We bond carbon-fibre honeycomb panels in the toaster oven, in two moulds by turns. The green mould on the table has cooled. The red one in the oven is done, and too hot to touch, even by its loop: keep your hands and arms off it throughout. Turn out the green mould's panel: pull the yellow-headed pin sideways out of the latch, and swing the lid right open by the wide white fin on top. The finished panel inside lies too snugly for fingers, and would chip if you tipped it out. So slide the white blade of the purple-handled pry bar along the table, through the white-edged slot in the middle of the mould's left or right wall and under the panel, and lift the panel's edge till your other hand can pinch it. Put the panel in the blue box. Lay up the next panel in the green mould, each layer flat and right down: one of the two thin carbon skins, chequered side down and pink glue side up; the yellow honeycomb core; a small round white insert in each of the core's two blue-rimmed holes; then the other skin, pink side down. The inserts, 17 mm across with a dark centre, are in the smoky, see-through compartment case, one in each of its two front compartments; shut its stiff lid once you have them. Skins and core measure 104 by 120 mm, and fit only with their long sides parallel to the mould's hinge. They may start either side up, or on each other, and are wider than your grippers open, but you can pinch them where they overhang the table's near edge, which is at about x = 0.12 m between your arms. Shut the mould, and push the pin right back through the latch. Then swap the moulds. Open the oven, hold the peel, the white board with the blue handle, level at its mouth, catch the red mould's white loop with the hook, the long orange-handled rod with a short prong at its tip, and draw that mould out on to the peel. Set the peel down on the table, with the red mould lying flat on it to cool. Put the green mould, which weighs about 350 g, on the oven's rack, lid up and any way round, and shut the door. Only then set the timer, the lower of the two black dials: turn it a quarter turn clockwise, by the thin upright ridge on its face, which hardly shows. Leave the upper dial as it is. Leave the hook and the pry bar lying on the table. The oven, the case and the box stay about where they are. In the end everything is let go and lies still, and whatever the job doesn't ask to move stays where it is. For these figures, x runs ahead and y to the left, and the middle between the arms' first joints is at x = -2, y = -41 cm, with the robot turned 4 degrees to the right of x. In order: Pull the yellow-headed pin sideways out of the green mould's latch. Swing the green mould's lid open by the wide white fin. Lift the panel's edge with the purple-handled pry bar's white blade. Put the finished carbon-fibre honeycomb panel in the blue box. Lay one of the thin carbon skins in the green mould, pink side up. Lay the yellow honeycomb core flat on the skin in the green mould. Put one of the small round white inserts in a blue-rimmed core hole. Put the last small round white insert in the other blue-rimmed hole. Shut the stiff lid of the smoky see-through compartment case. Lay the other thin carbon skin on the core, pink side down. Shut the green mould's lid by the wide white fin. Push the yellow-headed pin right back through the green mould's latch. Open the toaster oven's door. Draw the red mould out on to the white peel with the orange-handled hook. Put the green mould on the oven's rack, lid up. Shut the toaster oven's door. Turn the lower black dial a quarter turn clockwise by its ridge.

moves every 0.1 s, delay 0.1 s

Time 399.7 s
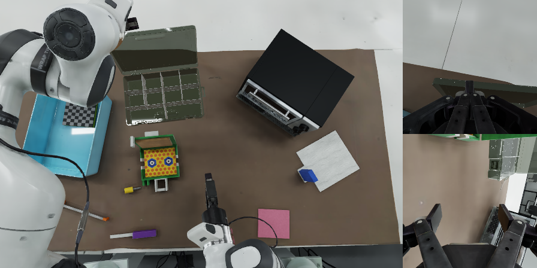C582 R511692240489562578494421562080e574594116 L446647351491580560598498519000e422614198

L481518523503505503500
L483517519502504502500
L483517516501504502500
L484515513501503502500
L485512511501503502500
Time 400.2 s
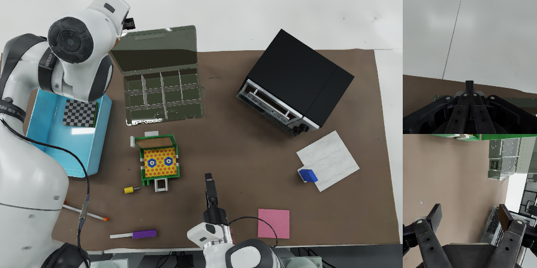C582 R511692240489562578494421562080e574594116 L442655358492577563599499514000e420618202

L487509509
L487507507
L487506506
L487507506
L486507506
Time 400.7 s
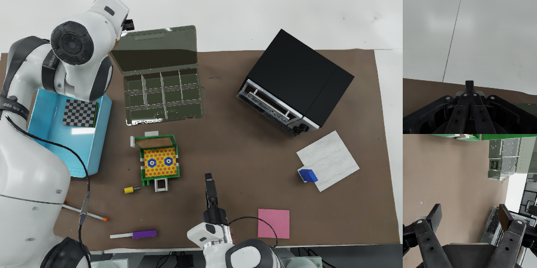C582 R511692240489562578494421562080e574594116 L440658361492576564599500513000e419620203

L487507506
L488505505
L489502504
L490500503
L490499503
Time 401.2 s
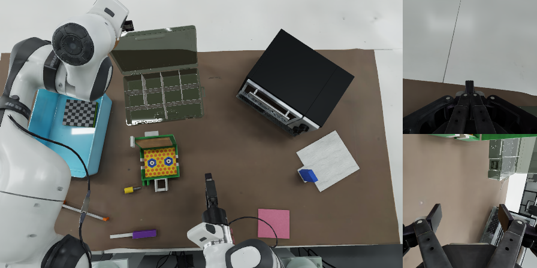C582 R511692240489562578494421562080e574594116 L440660361492576564599500513000e419621204

L490499503
L491499503
L494499502
L499499501
L502500501
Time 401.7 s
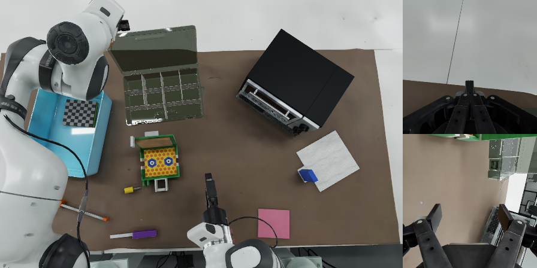C582 R511692240489562578494421562080e574594116 L436660362491576564599502512000e418621204

L504500500
L503501500
L501501500
hold
hold
